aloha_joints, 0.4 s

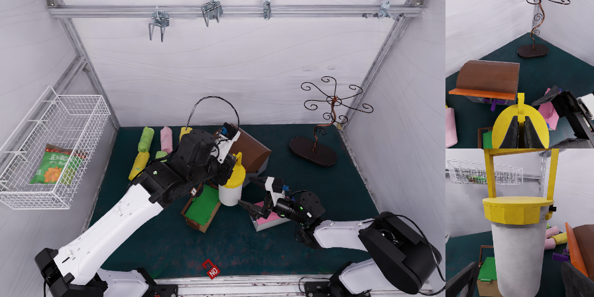R joints 34 84 20 70 -30 3, 260 -23 210, 43 90 11, 90 -43 1, 92. L joints -45 75 84 -39 -1 -1, 282 32 348, 63 -60 -49, -69 -72 -1, 7. Camera -133 63 875, 65 -1 -76, -2 -100 0
[-0.780, 1.305, 1.470, -0.686, -0.010, -0.011, 0.08, 0.598, 1.462, 0.355, 1.230, -0.524, 0.052, 1.00]

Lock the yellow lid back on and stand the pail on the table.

[-0.780, 1.305, 1.470, -0.686, -0.010, -0.011, 0.00, 0.657, 1.550, 0.478, 1.181, -0.456, 0.035, 1.00]
